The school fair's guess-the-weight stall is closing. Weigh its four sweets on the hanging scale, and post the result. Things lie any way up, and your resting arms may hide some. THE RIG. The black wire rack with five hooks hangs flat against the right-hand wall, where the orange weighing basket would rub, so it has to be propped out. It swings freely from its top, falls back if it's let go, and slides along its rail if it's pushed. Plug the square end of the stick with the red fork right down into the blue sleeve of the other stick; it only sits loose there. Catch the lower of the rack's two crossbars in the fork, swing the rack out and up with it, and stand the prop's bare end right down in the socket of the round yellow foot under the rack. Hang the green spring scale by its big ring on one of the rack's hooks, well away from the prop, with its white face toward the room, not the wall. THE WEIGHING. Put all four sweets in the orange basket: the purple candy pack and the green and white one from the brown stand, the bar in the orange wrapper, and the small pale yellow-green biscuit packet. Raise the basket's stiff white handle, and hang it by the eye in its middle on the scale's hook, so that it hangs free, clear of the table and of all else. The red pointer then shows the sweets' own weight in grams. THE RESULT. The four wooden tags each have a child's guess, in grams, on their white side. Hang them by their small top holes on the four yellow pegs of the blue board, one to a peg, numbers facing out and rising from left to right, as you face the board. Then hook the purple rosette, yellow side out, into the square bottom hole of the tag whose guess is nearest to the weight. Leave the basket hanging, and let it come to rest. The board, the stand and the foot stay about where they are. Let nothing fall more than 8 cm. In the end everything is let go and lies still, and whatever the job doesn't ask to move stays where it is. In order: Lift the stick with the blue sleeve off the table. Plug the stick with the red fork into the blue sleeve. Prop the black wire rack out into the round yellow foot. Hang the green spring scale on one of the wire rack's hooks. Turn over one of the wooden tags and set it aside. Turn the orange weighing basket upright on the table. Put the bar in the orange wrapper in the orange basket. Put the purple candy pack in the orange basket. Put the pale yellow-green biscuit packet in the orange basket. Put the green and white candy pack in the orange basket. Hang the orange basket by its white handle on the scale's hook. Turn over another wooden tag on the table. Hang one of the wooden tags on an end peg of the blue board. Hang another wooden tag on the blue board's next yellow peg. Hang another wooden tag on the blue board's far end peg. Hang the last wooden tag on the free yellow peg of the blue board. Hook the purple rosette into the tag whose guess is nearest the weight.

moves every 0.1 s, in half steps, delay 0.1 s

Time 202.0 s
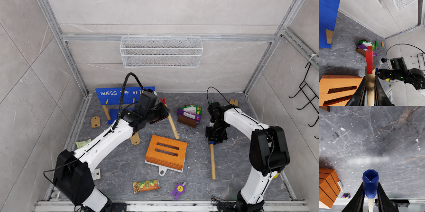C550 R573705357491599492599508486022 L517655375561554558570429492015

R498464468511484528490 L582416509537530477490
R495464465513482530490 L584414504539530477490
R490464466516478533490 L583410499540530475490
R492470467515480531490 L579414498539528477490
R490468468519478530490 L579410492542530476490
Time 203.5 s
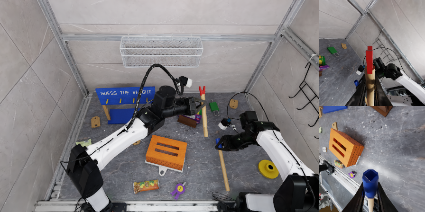C550 R573686341447583517584548527022 L551623360594511532530429437015

R479466472542476528490 L574474517538522465490
R478466474543478526490 L566496534533516467490
R478472480538480522490 L546498537529510470490
R478474482536480520490 L533494523527506470490
R479476484534480519490 L525484509526506472490
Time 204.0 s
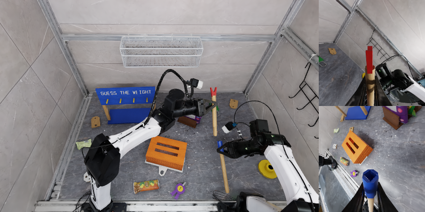C550 R571680335437572528575548546022 L563631365597501524518431429015

R481478485533482517490 L518480501524504471490
R484482490525486515490 L512488501521504477490
R485486494521488514490 L509506496515502483490
R486490496517490513490 L511514490513502489490
R487492494515492512490 L510516486511502490490
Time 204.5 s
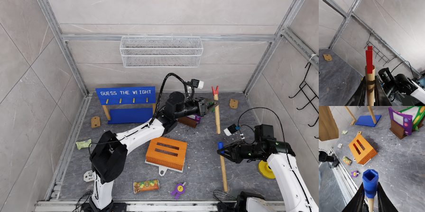C550 R570678333431564533569544557022 L565630365597492522512434426015

R489492495514494510490 L507510487513502489490
R489492495514494510490 L505508489513500489490
R490492497512494509490 L504508491513500489490
R490494497512494509490 L504506491513500489490
R490494499510494509490 L504500493513500489490
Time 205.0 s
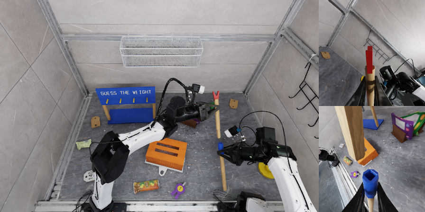C550 R569677332429561536567541562022 L566634362598492520510434425015

R490496499508496510490 L501494498513498489490
R492498500506496510490 L500492500513498489490
R492498500504498509490 L499492502513498491490
R494498500504498507490 L499494502511498490490
R494498500502498507490 L499494502511498490490
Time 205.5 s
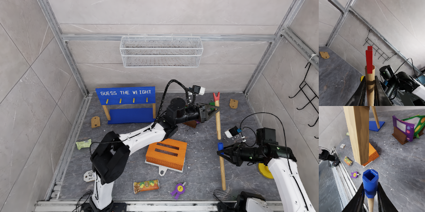C550 R569676332428559536565541563022 L566634361598491520509435425015

R496498501 L501494502511498490490
L501492502510498492490
L501492502508498494490
L500492500505498495490
L500494500
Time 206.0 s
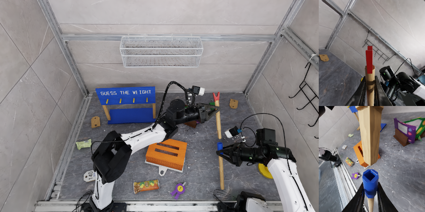C550 R568676332426556537564542564022 L566634362597487520508438422015

hold
hold
L499504502
L500506500
L501510496
L502516494
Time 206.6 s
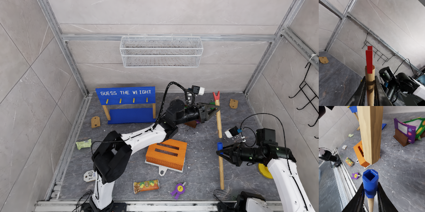C550 R568676332426556537564542564022 L566634362597486521508438422015

L502516492499502502490
L502508494
L502504492
L501506490
L501508488
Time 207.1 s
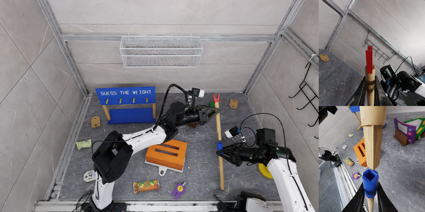C550 R568676332426556536564542564022 L566637360597487520508438422015

L500504492
L499496496
L498490499
L498492499
L498492499
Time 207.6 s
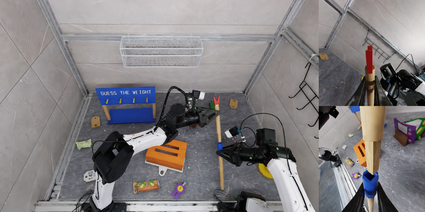C550 R568676332426556536564542564022 L567638359597487520508438422015

L498494499
L500494500
L500494500
L500496500
L500496500
L500496500
L500496500
L500496500
L500496500
L500496500
L500496500
L500496500
L500496500
L500496500
L500496500
L500496500
L499496498
L499498496
L500500494
L500502492
L500502492
L500504494
L499504496
L497506497
L497506497
L497506497
L497506497
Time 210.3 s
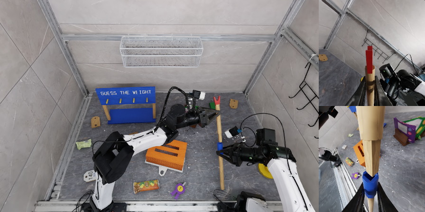C550 R568676332426557536564542564022 L567637359597486520507438422015

L499504498
L499500498
L499496498
L499498498
L499496498
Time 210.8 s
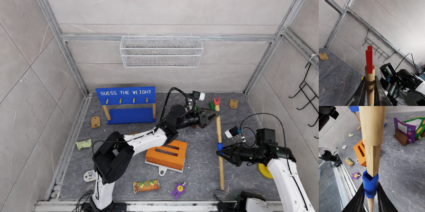C550 R568676332426557536564542564022 L567639359597487520508438422015

L499496498
L499494498
L499494498
L494484507
L492476516
L491466520
L492458523
L492462521
L494474513
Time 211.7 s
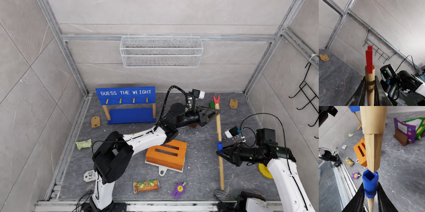C550 R568676332426557536564542564022 L566635361597486521508438422015

L498486506
L499490504
L499488504
L499486502
L497486503
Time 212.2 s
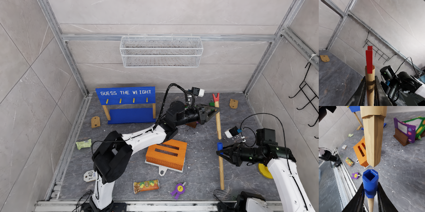C550 R568676332426557536564542564022 L566635361597486521508438422015

L497492503
hold
hold
hold
hold
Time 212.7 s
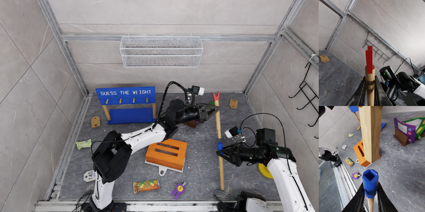C550 R568676332426557536564542564022 L566634362597487520508438422015

hold
L502502492
L506508487
L506508487
L503512488
L503518482
L503518482
L503522482
L502522484
L502520486
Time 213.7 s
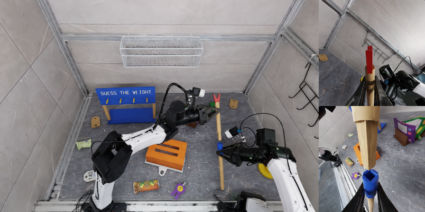C550 R568676332426557536564542564022 L566636360597487519507438422015

L501516490
L500510494
L499508496
L499510496
L499508496
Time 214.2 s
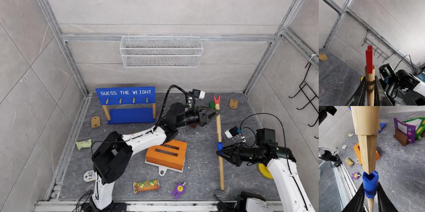C550 R568676332426557536564542564022 L567637359597487519507438422015

L499504498
L498500499
hold
hold
hold
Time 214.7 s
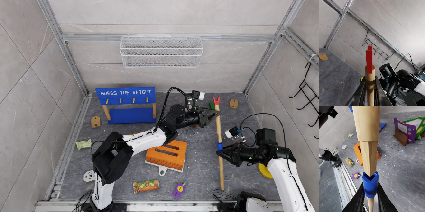C550 R568676332426557536564542564022 L566637359597486520507438422015

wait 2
L503508497
L504512493
L505516489
L504512491
L503504495
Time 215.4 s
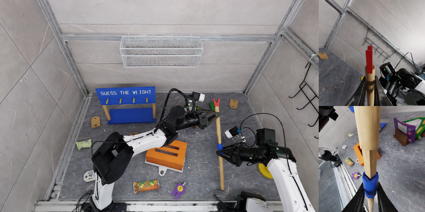C550 R568676332426557536564542564022 L567640357597487520508438422015

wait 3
L504506501497502503490
L506510502495504505490
L510514501493506504490
L513518499490508506490
L515522498490506506490
L516524496490506508490
L514526493492506506490
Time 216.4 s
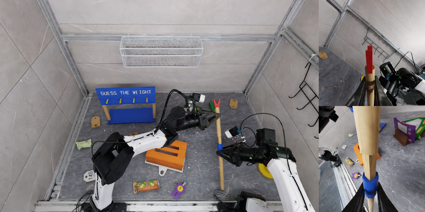C550 R568676332426557536564542564022 L567640357597487520508437422015

L515530490492506506490
L516534488493504504490
L514536485493504504490
L515538483493504504490
L513536483493504504490
L510532484495504503490
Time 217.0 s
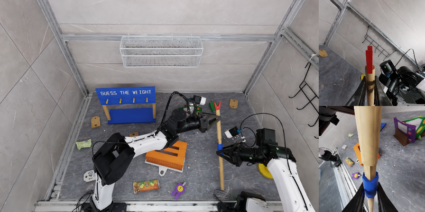C550 R568676332426557536564542564022 L568643355597489520508437423015

L510530484496504501490
L510530486496504501490
L508528486496504501490
L509526488495504503490
L509524490495504503490
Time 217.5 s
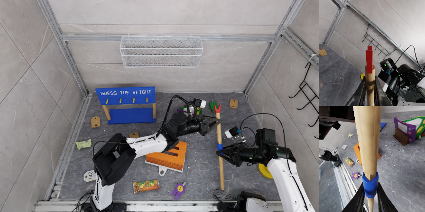C550 R568676332426557536564543564022 L568645353597488520508437423015

L508520494493504502490
L508520494495506503490
L508520494495506503490
L508520494495504503490
L507518496495504503490
L507518498495504503490
L507518498495504503490
L507516498495504503490
L507514498
L504508499
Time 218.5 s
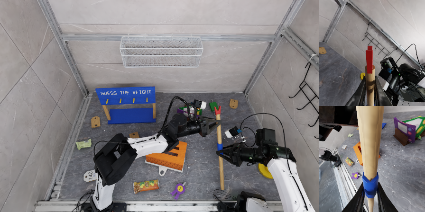C550 R568676332426557536564542564022 L569647352598490519508436424015

L502504499
L502504499
L502504501
L502504499
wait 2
L502502501500500500517
L502504501500500500517
L502502501500500500515
L497496505
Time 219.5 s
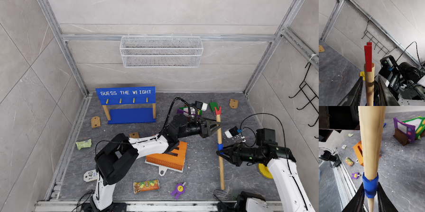C550 R568676332426557537564542564022 L570649351598491516506435424030

L471492509501494498500
L448494509501494498500
L431500494498496501500
L417484486498498499500
R510496503500510500490 L434470491
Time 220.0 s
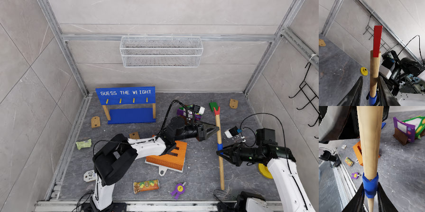C550 R568677332427557536564542564022 L564654349599495516509432427031

R519498505499518498490 L457466497503498495500
R537498508499532496490 L480470499503498495500
R549502509495542495490 L486478498
R560506510493552494490 L485478500
R562508508493554494490 L485478500503496497500
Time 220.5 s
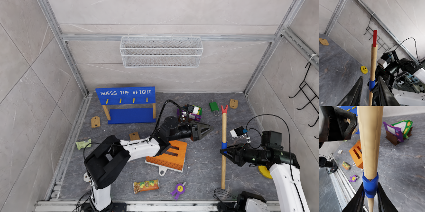C550 R574675333435557550575542551022 L560652349599495516508432427031

R564508509493556494490 L485480500
R566508509493556496490 L489482501
R571512513495556497490 L493490504
R575516514497558497490 L499500504
R581522515499558498490 L499504502
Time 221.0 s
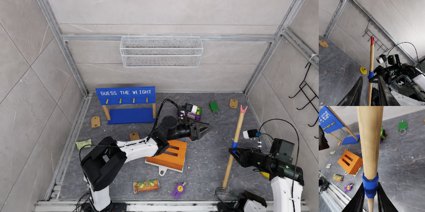C550 R585675334455559568588542522022 L558649348598493516507433426031

R586524519501558496490 L501504502
R590524520503558495490 L501504502
R592522518508558494490
R595518515510558494490
R598514512510558494490
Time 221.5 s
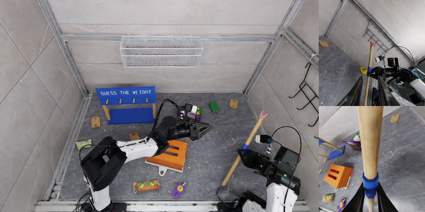C550 R599682335480559578589545489022 L558649348598493516507433426031

R599510508512558493490
R598508505513556491490
R593504500515552491490 L529506491495504505500
R587498498513548491490 L558508482489506511500
R582496497514544487490 L578510479484508514500
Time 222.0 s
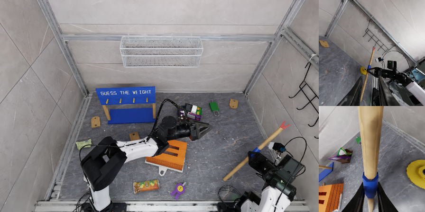C550 R613687334503556583578550463022 L560649348598494517508433427031

R582494495513542483490 L593520469480510520500
R586494490514544479490 L592538466475508524500
R586492490512544478490 L582546470474506528500
R584486489511540476490 L575546466476506529500
R582480488509538473490 L566544468478504527500
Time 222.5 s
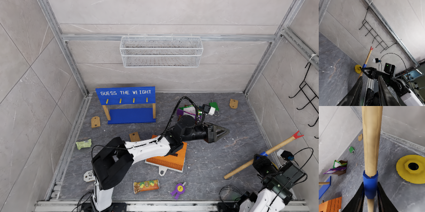C550 R620691332517553583566557450022 L576648341599503510509427432031

R580476488508534471490 L560542468479504523500
R570478487507530473490 L551542472482504522500
R556478492505522474490 L536538483485502519500
R551470495503518474490 L529534485487502517500
R549464496503514474490 L524528486490502514500
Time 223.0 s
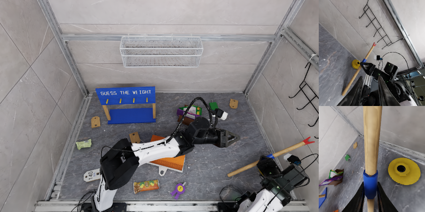C550 R627690331528550582560557444021 L584651336599514508515424437031

R547460496502512476490 L527524482491502512500
R547456496502512476490 L528524480491504510500
R544450499501508473490 L528524480491504510500
R541446502503506474490 L525522482491504510500
R539446502504506476490 L525520484493502511500
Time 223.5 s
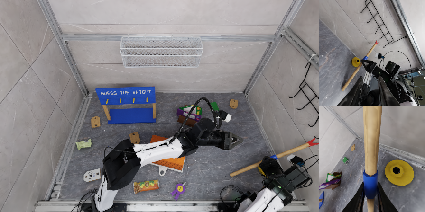C550 R630689330532551580559555441022 L587653334598518506518423439031

R535450501504506478490 L523518485494502509500
R530456504504504478490 L518518488494502507500
R526458505503504480490 L515520491494502507500
R524462504503504480490 L512520495494502507500
R524462504503504480490 L512518495497502505500
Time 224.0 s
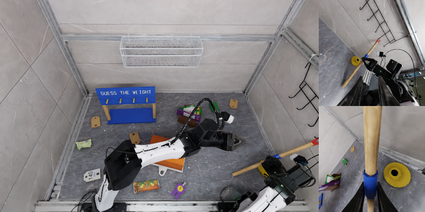C550 R631688329534551579559554440022 L588653332598520506519422440031

R524462502503504480490 L512516495497502503500
R522466504505504483490 L514514495
R516476502504502486490 L512512495
R510488501502502492490 L508508494
R504496499 L501500496
